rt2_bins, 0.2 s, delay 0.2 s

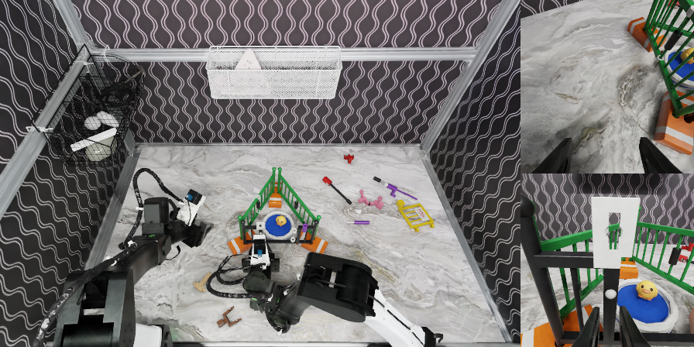R 300 62 68, 100 0 -2, 0 -100 2, 19. L 345 236 90, 64 -46 -61, -56 -83 4, 63. Camera -125 56 891, 63 1 -78, 0 -100 -1

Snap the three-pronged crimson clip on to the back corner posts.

0 128 128 128 128 128 128 201 128 128 128 128 128 128 79
